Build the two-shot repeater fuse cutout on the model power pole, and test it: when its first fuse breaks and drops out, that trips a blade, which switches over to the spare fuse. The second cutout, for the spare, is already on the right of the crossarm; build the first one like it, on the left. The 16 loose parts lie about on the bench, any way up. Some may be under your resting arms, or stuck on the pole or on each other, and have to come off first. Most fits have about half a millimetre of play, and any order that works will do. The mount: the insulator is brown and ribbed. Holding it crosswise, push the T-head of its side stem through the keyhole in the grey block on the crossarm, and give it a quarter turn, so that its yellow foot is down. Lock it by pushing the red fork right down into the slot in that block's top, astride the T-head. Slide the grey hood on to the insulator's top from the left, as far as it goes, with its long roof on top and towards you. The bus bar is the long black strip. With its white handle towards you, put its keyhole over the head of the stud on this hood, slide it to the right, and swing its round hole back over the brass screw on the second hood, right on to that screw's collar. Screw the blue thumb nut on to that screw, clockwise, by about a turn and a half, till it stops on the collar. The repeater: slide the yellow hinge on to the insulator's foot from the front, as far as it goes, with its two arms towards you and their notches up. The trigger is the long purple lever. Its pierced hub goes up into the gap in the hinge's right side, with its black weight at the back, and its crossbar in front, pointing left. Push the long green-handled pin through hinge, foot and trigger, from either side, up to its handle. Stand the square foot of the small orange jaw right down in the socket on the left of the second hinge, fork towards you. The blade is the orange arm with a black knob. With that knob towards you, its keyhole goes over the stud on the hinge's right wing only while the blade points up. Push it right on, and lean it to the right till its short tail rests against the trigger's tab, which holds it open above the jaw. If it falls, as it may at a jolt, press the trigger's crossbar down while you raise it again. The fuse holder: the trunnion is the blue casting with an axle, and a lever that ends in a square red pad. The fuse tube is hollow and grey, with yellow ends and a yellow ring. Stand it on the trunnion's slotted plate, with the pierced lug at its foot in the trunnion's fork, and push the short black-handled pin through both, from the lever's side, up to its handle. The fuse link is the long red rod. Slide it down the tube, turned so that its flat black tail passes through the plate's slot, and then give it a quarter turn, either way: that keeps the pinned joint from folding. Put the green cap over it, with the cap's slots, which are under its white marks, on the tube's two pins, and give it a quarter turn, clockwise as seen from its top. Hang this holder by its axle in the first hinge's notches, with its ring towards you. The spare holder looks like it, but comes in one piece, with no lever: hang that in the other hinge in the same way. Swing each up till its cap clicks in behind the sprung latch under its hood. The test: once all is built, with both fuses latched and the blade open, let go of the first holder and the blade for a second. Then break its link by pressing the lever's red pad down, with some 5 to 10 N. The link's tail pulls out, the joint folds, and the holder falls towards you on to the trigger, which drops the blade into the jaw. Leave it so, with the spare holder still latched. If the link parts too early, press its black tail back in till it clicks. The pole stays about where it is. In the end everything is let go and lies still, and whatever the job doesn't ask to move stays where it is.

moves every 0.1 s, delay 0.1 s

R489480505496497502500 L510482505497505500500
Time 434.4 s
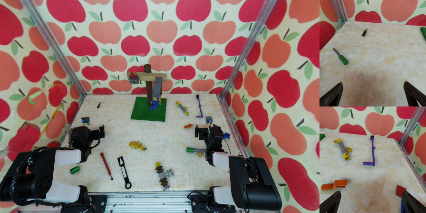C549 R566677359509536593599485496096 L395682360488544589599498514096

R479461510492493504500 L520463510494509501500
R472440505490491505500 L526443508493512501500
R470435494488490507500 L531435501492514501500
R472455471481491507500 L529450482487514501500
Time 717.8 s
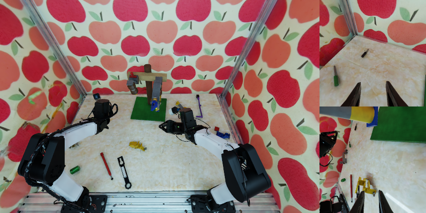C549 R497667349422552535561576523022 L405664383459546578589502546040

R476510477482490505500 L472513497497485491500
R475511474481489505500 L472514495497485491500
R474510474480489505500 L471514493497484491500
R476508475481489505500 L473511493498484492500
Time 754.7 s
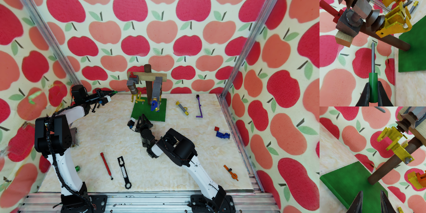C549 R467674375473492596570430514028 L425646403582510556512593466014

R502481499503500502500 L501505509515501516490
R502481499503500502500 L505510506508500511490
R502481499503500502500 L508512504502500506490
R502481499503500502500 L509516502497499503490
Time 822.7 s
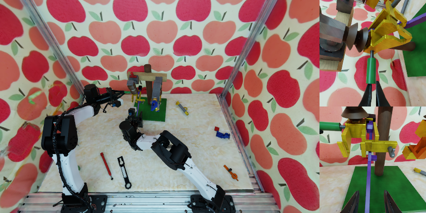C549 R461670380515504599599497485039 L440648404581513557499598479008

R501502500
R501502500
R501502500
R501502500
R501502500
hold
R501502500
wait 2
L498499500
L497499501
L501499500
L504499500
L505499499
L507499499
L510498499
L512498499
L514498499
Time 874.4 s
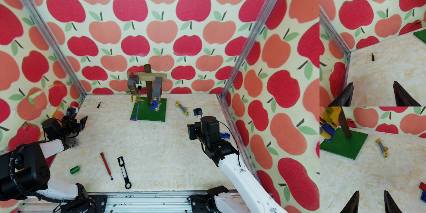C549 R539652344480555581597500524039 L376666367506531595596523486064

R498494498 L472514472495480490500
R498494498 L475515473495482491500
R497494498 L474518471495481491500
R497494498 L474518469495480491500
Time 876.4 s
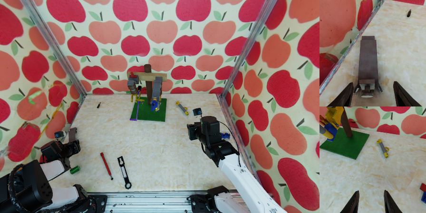C549 R538651344479555581597500526039 L365688336471556578593498536064

R498496499 L484492514505497503500
R499496499 L486491511505497503500
R499496499 L486490508505497503500
R499496499 L487491507505497502500
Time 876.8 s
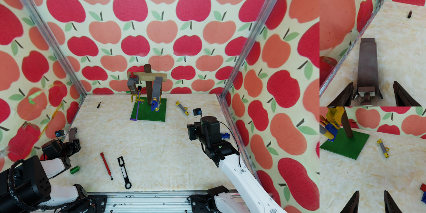C549 R538651344478555581597500526039 L364689338471555578593499536064

R499496499 L487492507504498502500
R498496499 L488493507504497502500
R499496499 L487493506504497502500
R499496499 L487493506504497502500
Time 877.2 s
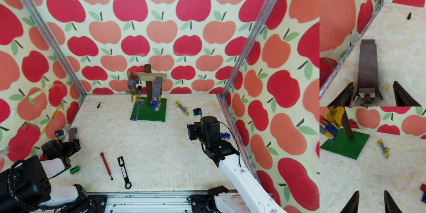C549 R538651344478555581597500526039 L364688339470554579593499536064

R499496499 L488493506503498502500
R499497499 L488494506503497501500
R499497499 L488494505503497501500
R499497499 L488494505503497501500
R499497499 L488494505503498501500
R499497499 L488494505503497501500
R499497499 L488494505503497502500
L488494505503497502500
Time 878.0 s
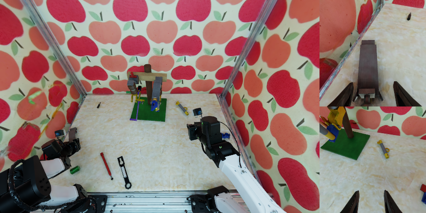C549 R538650344478554581596500526039 L364688339470554579593499536064

L488494505503497502500
L488494506503498501500
L488494506503498501500
L488494506503498501500
L488494505503497502500
L488495505503497501500
L488495505503497501500
L488495505503498501500
L488495505503498501500
L488495505503498502500
L488495505503498502500
L488495505503498502500
L488494505503497502500
L488494505503497501500
L490494505503498501500
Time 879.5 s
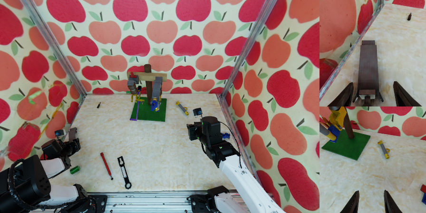C549 R538650344477554581596500527039 L364688339470554579593499536064

L490494505503498501500
L491494504503498501500
L491495504502498501500
L491494504502498501500
L491494504503498501500
L491495504502498501500
L491496503502498501500
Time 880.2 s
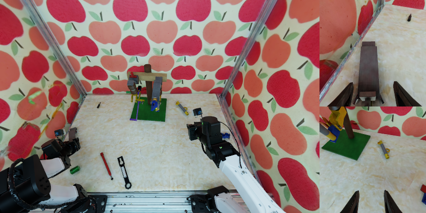C549 R538650344477554581596500527039 L363688340470553579593499536064

L491495503502498501500
L491496503502498501500
L492496503502498501500
L491496503502498501500
L491496503502498501500
L491496503502498501500
L491495503502498501500
L491496503502498501500
L493496503
L493496503
L494496502
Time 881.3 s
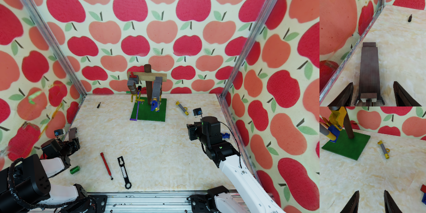C549 R538650344477554581596500527039 L363687340469553579593499536064

L494496502
L494496502
L494496502
L494497502
L494497502
L495498501
L497498501
L497499501
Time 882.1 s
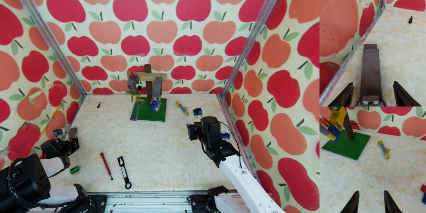C549 R538650344477554581596500527039 L362687340469552579593499537064

L497499501
L497499501
L498499500
L498499500
L498499500
L498499500
L498499500
L495502506
L493506512
L492509516
L494508516
L495504513
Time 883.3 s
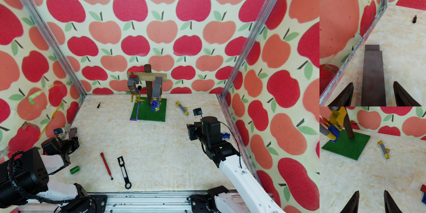C549 R538650344477554581596500527039 L360690343468553579592499538064

L497501512
L499501511
L500502510
L500504509
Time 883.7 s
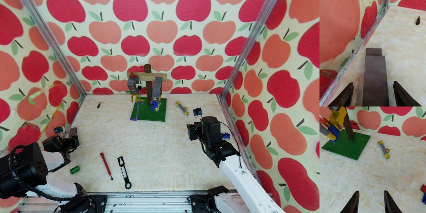C549 R538650344477554581596500527039 L358691347468552579592499538064

L500504509
L500504508
L501503506
L502502504
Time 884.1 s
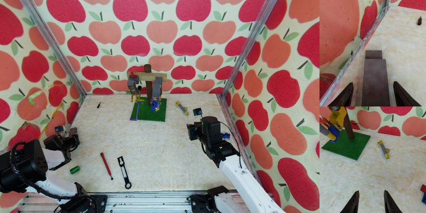C549 R538650344477554581596500527039 L357692348467552579592499539064

L503501503
L503501503
L503501503
L503501502
L503501502
L503501502
L503501502
L503501503
L503501502
L502501501
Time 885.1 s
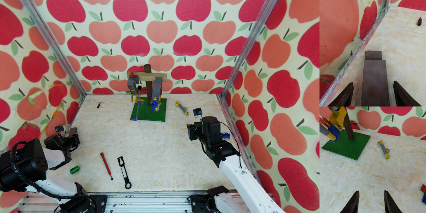C549 R538650344477554581596500527039 L357692349468551580592499538064

L502502500
L502502501
L502502501
L501502500
L501502500
L501502500
L501502500
L501502500
L501502500
L501502500
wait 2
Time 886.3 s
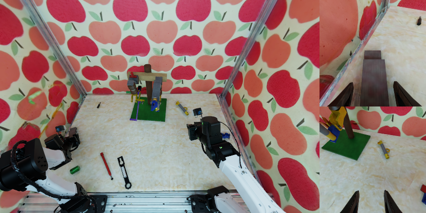C549 R538650344477554581596500527039 L357692349468552579592499538064

hold
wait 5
L500500500499500501460
L500500500499500501460
L500500500500500500460
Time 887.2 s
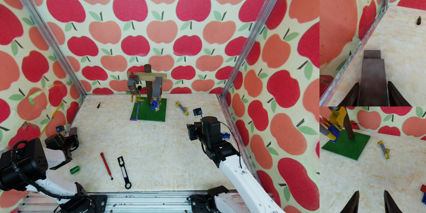C549 R538650344477554581596500527039 L357692349468552579593499538038

L499500499500500500463
L500500499500500500463
L499500499500500500463
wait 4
R491494512503497504489 L498489499
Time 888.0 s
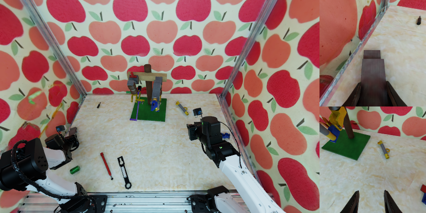C549 R538650344477554581596500527039 L357692349468552579593499538038

R483488523506494509489 L498479498
R478485529508493511494 L498473498499500501490
R474476534511490514500 L501463503
R471466536514489516500 L502458508502501502490
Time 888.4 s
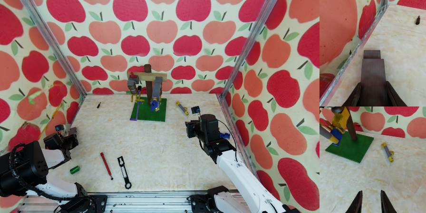C549 R534651349471552581595505531029 L358689349469554578592499538038

R474465533514490515500 L502463508502501502490
R475467529514489513500 L511467515503503502490
R476469526514489513500 L518470522503505502490
R476470527514488513500 L523468529504506502490
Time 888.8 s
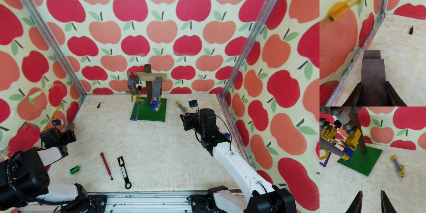C549 R527646358457538582590513542029 L361681353470554579594500535038

R481474520511491510500 L515468524505504502490
R482473519512490510500 L514464523506503503490
R482472518512489510500 L516463522506502503490
R480473521513488510500 L522459526507503503490
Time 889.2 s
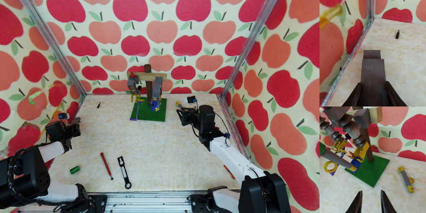C549 R523642364447527580585517551029 L367676360475553581596501529038

R484478516510490508500 L518462522508503503490
R484479513511489508500 L518460519508503502490
R484478513512488508500 L519460518508502502490
R483479515513487509500 L524455521508503502490
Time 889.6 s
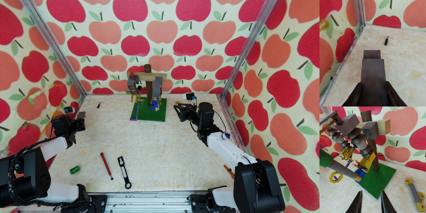C549 R519639369438516576578518560029 L374670366479551583597501524038

R486482512510489507500 L520458518509503502490
R487482509510489506500 L521457516509503502490
R487482507512488506500 L522458514508502502490
R486484509513486506500 L527454516509502502490
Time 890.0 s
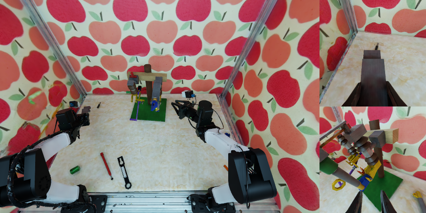C549 R516637372431508571572517568029 L382664372484549586598501518038

R488490507509489505500 L523456514509502501490
R489491505509488505500 L522455511509502501490
R490489502511488504500 L522455510509502500490
R490491504512486504500 L528451511509503500490
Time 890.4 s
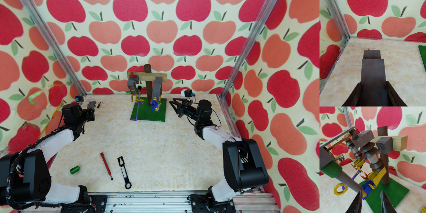C549 R513636374422497563562513577029 L392657376488547588599501513038

R492494503509489503500 L524455509510502500490
R492497500509488503500 L525454506510502500490
R492498498510488502500 L525454504509502500490
R492502498511486502500 L530450505510503500490
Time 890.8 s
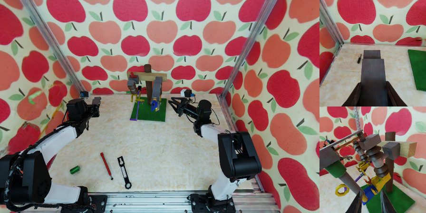C549 R511636374417491555554508584029 L400652379493544589600501508038

R494503499509489501500 L524453504510502499490
R495505497509489501500 L524452502510502499490
R495506494510488500500 L524453500509502498490
R495510494511487499500 L530449499510502498490
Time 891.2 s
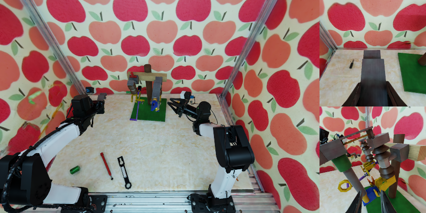C549 R510638374411485542543498590029 L411644381498542591600500502038

R497510495507489499500 L525453499510502498490
R498506497504493500500 L524452496510502498490
R498500499502496500500 L524452495510502498490
R498500501 L529448494510502497490
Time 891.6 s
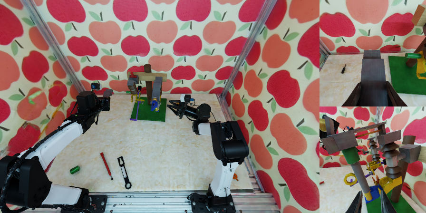C549 R509640372407483533535491593029 L421638382503539592600500497038

R499503503 L524451494510502497490
R499504504 L522451492510502497490
R499505504497500501500 L517454490509501497490
R499505505497500501500 L517455490509500497490
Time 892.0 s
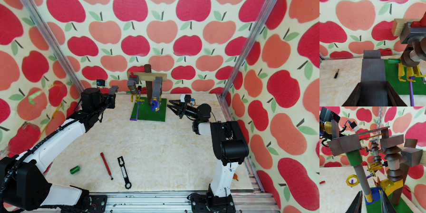C549 R509640371407483532534489593029 L430631381508536593600499492038

R500505505497500501500 L518456490509501496490
R499506505496500500500 L514458491509501496490
R499506505496500500500 L507462492508499497490
R499507506496500500500 L505466493508498497490
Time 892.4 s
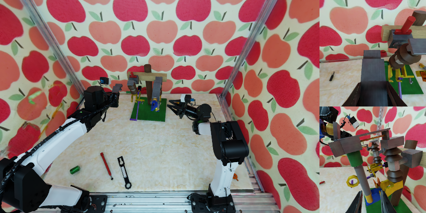C549 R509639371407482532534488593029 L437627379512535593599498488038

R500507506496500500500 L505468494508498497490
R499507506496500500500 L505469494508498497490
R499507506496500500500 L505469495508498497490
R500507506496500500500 L505470495508498497490
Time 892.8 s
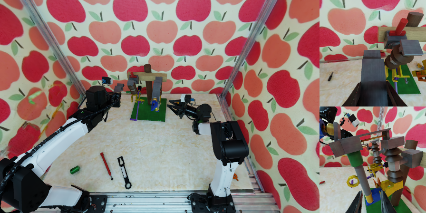C549 R509639371407482531534488593029 L439626379512535593599498488038

R500507506495501500500 L506471496507498497490
R500507506495501500500 L503472496507498497490
R500507506495501500500 L500472497507498497490
R500507506496501501500 L498475498507498497490
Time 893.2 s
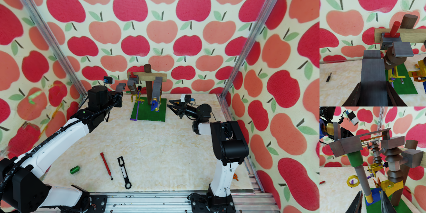C549 R509639371407483531533489594029 L442624378512534593599498488038

R500507506496501501500 L497476498507498497490
R500506506496501501500 L497476498506498497490
R500506506496501501500 L498476498507498497490
R500505505497501500500 L498476498507498498490
R500505505497501500500 L498476498507498498490
R500505505497501500500 L498476498507498498490
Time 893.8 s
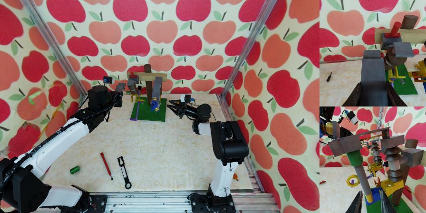C549 R509640371407483531533489594029 L442624378512534593599498488038

R500505505497501501500 L498476498507499497490
R500505505497501501500 L498476498507499497490
R500505505 L498476498507499497490
R500504505 L498476498507499497490
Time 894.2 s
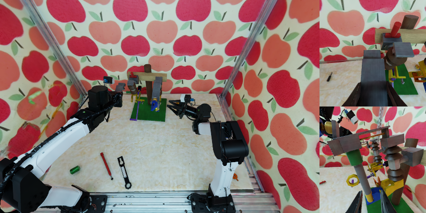C549 R509640371407483532533490594029 L442624378511534593599498489038

R500503505 L498476498507499497490
R500503505 L498476498507499497490
R500503505 L498476498506499497490
R500504504 L498477499506499498490
R500504504 L499480499505499498490
R500503504 L499487499504499499490
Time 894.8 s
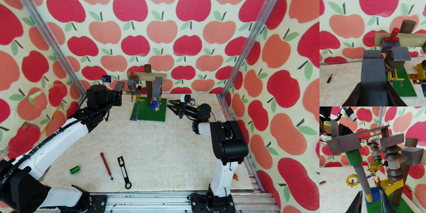C549 R509641372407483532533490594029 L442621378511531594599497489038

R500502504 L499492499503499499490
R500502503 L499492499
R500502503 L500492499
R500502503 L500493499
R500502503 L500493499
R500502503 L500493499
R500502503 L500493499
R500502503 L500493499
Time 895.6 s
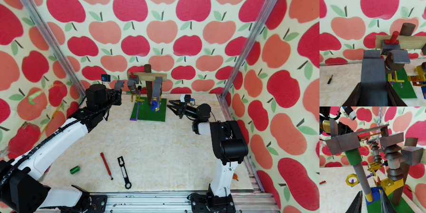C549 R509641372407483532534491594029 L441620378511530595599497490038

R500501503 L500494499
L500494499
L500495499
L500495499
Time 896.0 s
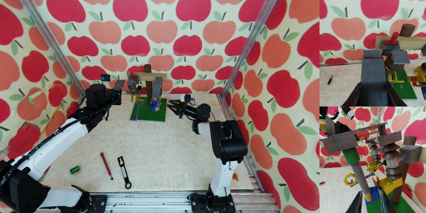C549 R509641373407483533534492594029 L441620378511530595599496490038

L500495499
L500495499
L500495499
L500495499
L500497499
hold
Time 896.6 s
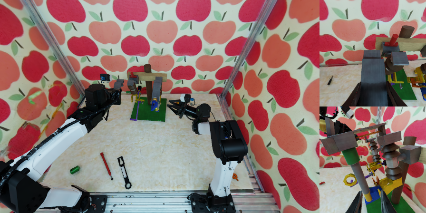C549 R509641373407483533535492594029 L441619378511528595599496490038

hold
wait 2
L505500499500500502490
L509499499500499504490
L511499498500499505490
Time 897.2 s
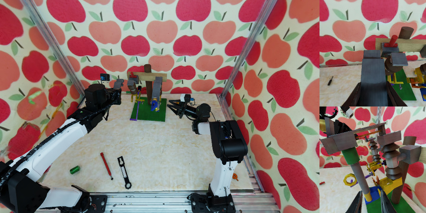C549 R509641373407483533535492594029 L442618377511528595599496490038

L507499500500499505490
L504502502499498505490
L504504503499498505490
L507505502498499505490
